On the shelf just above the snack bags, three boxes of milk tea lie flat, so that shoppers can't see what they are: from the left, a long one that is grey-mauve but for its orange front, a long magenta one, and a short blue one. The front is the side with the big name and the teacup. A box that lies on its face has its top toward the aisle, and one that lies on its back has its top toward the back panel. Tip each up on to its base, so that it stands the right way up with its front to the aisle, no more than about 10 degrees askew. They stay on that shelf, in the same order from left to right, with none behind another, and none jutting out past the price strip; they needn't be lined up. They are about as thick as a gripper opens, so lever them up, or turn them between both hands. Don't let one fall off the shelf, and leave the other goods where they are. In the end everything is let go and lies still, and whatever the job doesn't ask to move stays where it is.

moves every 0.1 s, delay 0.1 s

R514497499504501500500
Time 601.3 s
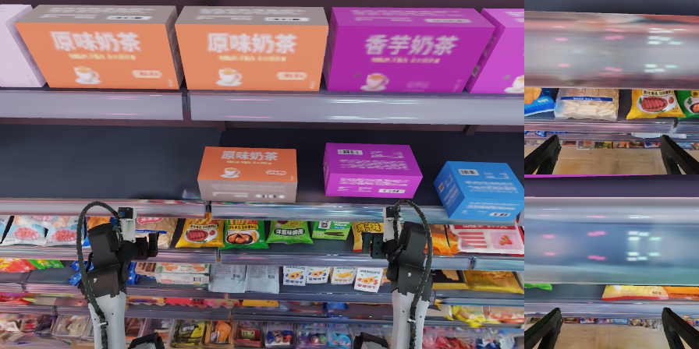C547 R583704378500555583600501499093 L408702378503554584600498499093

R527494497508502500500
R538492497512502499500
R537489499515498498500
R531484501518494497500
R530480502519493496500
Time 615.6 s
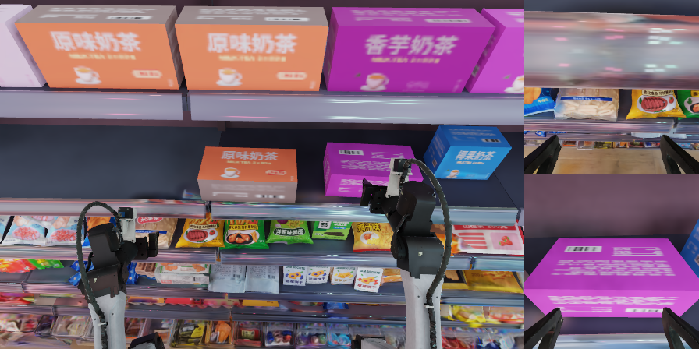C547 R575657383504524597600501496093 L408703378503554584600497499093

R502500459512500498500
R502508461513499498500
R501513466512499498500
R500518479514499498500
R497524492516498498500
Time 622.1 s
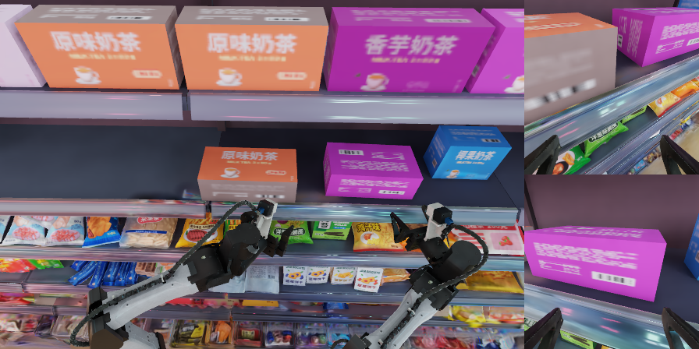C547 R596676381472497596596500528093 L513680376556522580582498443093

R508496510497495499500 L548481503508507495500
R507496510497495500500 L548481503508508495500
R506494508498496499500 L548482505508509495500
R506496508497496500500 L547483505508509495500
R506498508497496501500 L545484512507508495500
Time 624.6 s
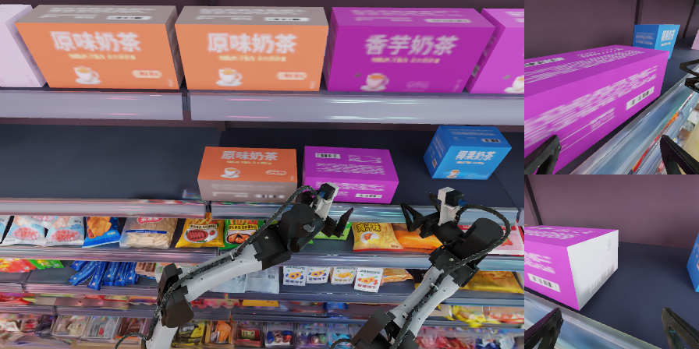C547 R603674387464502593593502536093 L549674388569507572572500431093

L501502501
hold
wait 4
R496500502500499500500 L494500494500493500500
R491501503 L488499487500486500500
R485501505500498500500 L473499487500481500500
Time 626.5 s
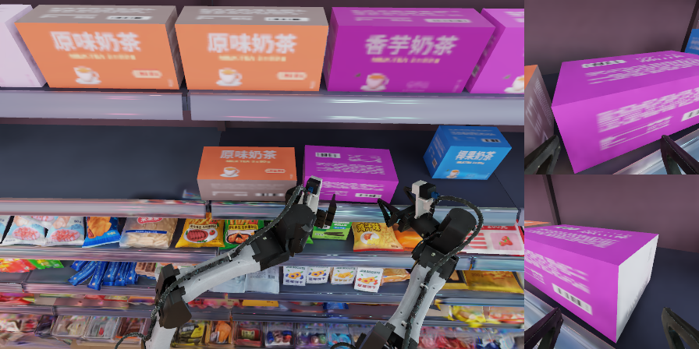C547 R586675393453503588588501547093 L537672396542505591591500458093

R486505505 L505504511498500501500
R487506503500503501500 L507503504499502501500
R489506501500504501500 L509502497499504501500
R489506502500504501500 L513502495499505501500
R489504502500504501500 L516503494499506501500
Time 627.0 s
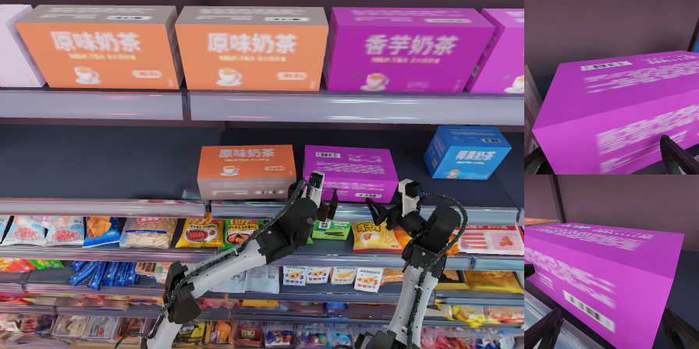C547 R579676395455503589589500545093 L538673401540506591592500460093

R486504501 L519503492499507501500
R482505500 L522505490499509501500
R478505498 L524505489499510501500
R480506493499496502500 L525505484499510501500
R482506487499494502500 L527506478499510501500
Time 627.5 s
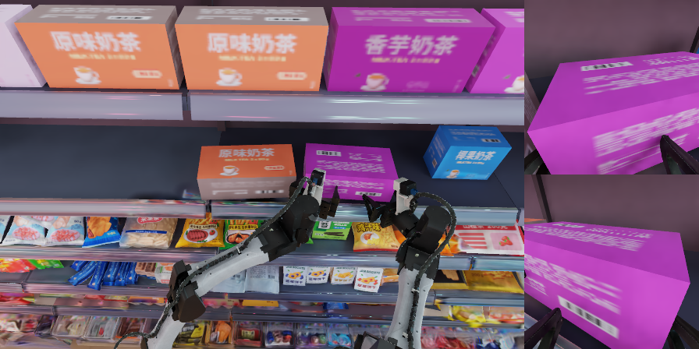C547 R579676397463503593593499537093 L539673403539506592592501460093

R485506481499492502500 L529506470499510500500
R488505476499491502500 L532506463499510500500
R490505472499490502500 L534507457499510500500
R490503470500490502500 L535508453499510500500
R489503469500489502500 L534508453498509500500
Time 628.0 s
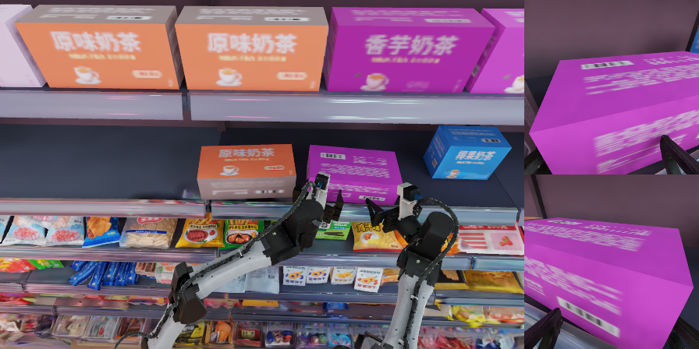C547 R582677392465504594594500535093 L542673397540505591592501460093

R488503469500488502500 L533509452498509500500
R486503470500487502500 L532509453498509501500
R486503472500487501500 L531510454498509501500
R483503474500487501500 L528510458498509501500
R481503476500487501500 L526509461499509501500
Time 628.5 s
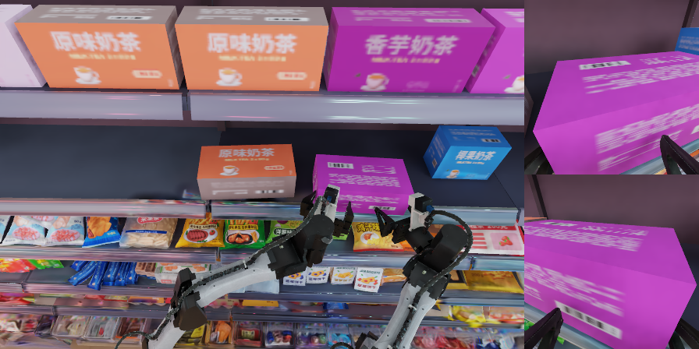C547 R586677383466503594594501534093 L546673386540505592592501460093

R488502481500488501500 L510509467499509501500
R497500485501489501500 L495507471498509501500
R505499487501491500500 L480506471498510502500
R512497489501494500500 L470493470499509499500
R509496486502500499500 L459480470500506495500
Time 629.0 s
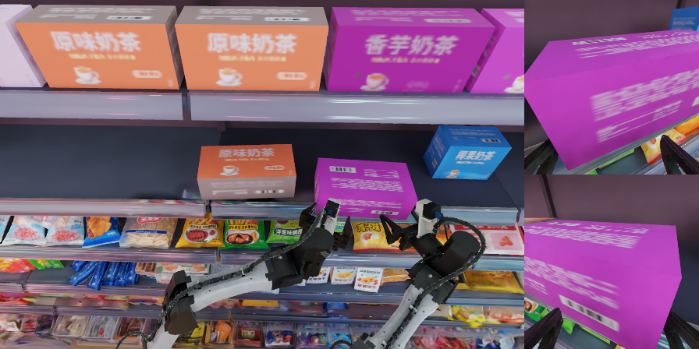C547 R590677379461503592592504539093 L542682380546512588588507454093

R502497483503504499500 L454470469501504493500
R495498482504507499500 L455472469502503493500
R494502481504509500500 L455479475501502495488
R497505483503511502500 L455487483500502497488
R501506485502512503500 L455491489500502498494
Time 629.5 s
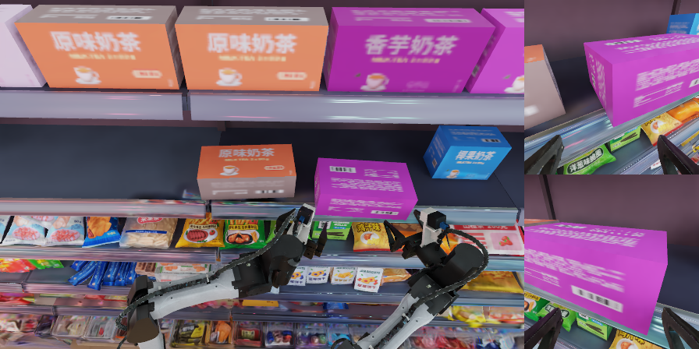C547 R587676372467499594594499533093 L526676373547510588588504452082

R499508489502513504500 L453492493500502498488
R496510490503514504500 L450492498500501499488
R496513493503514505500 L452492498500501499493
R491516497504514505500 L452494497500502500488
R488517500506515504500 L453498496499503502488
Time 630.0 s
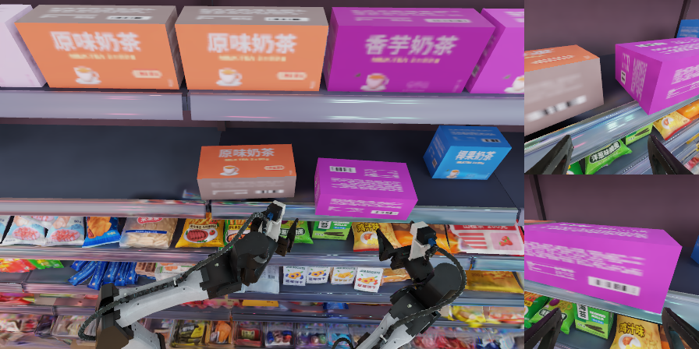C547 R579678367478493597598496522093 L507673375547508588588502453062

R488520502506515505500 L454501497499503503494
R494521503505518506500 L456502496499503504488
R501520504504521505500 L460504495499504504488
R507519505503522504500 L466506495498504504493
R514517505503523503500 L472506494498504504500
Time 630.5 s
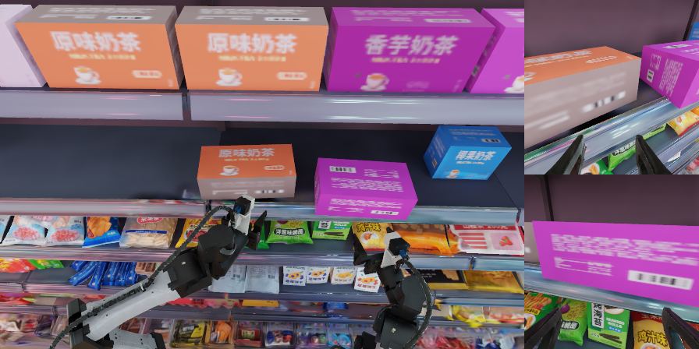C547 R566684367480486597598498520093 L490671378547509588588503453047

R521513505502523502500 L482507493498504503500
R522510504502521502500 L485508492498504503492
R518506502503518501500 L486508492499503503492
R513505501503514501500 L485507493499503503500
R510503500504511501500 L485505493499502502500
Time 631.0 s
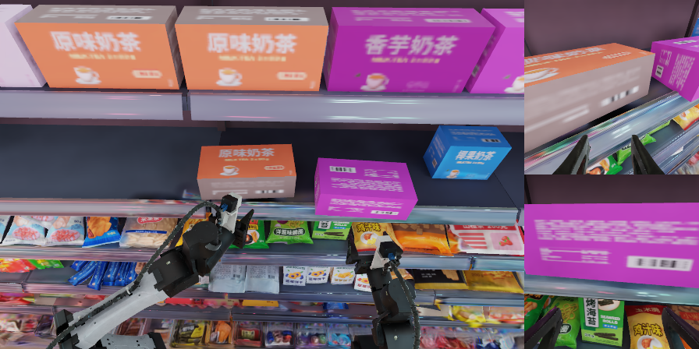C547 R567688368493487599600499507093 L485672379548511587587504451040

R511501499505511501500 L486504493
R509500499505510501500 L487505492
R506500499505508502500 L487505493
R506499499505508502500 L488505493
R508499499505508502500 L491505493
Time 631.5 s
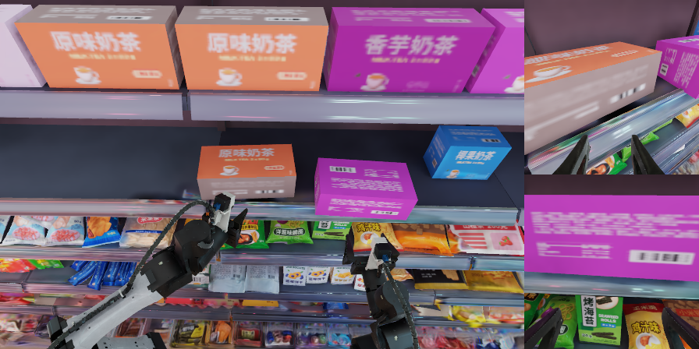C547 R567690368498485599600498502093 L482671379548511587587504451040

R509498499505506502500 L494505492
R509498499504506502500 L495505492
R507498498504504502500 L495505492
R506498498503504501500 L494505493
R505499499503502501500 L494504493
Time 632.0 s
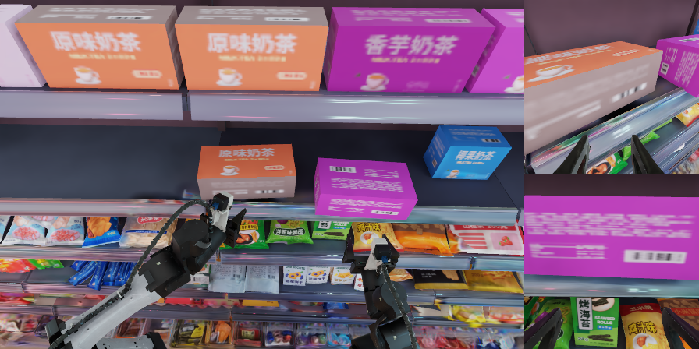C547 R568689368503483599600499497093 L481672379549512587587504451040

R502498499 L495503494
R500500500 L497501496
L500502498
L501502500
L502502500
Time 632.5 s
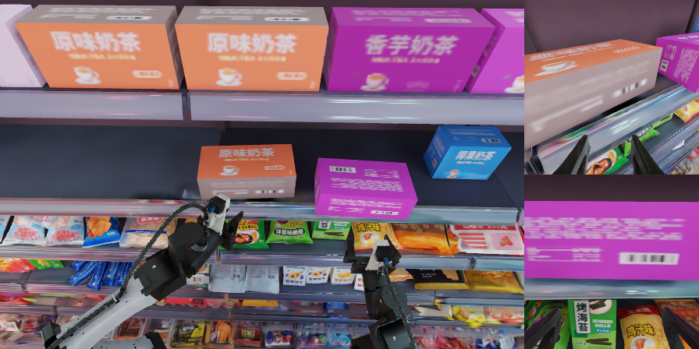C547 R569689368504481598600500496093 L479673378549512586587505450040

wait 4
R499502510496500500500
R497504520492500500500
R495505531488499500500
R493501534488498501500
R494496529490497502500
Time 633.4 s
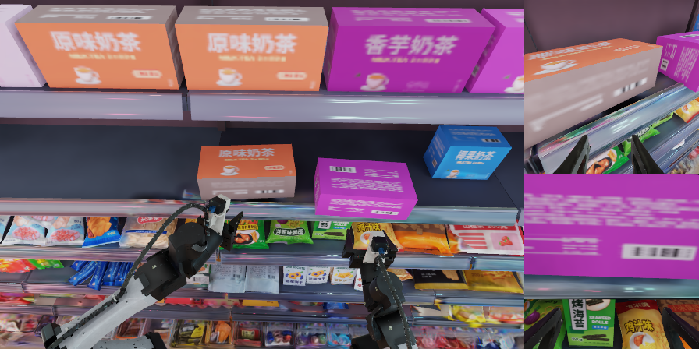C547 R569692376505492600600497494093 L479673378549512586587505450040

R494493524491497503500
R496487516494497503500
R496482510496498503500
R498479506498499502500
R498477504
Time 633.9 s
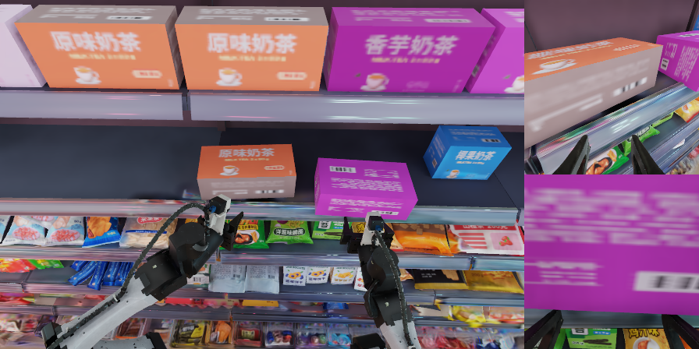C547 R568688383504501600600498496093 L480673378549512586587505450040

R498473506
R499464508
R499454513501500502500
R499450517
R500455522501501502500
